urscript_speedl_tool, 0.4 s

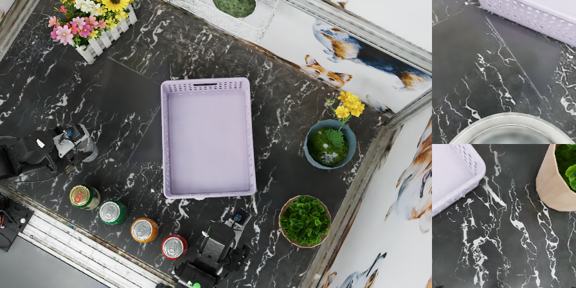R 40 1285 5, 36 85 39, 83 -10 -55, 78. L -346 1299 240, 60 72 36, 51 0 -86, 57. Camera 1483, 0 98 18, 100 0 0

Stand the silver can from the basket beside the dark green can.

speedl(in_tool([0.031, 0.077, 0.039, 0.03, -0.09, -0.07]), a=5) # right
rq_move(37) # right
speedl(in_tool([-0.096, 0.002, -0.063, -0.04, 0.00, 0.04]), a=5) # left
rq_move(209) # left
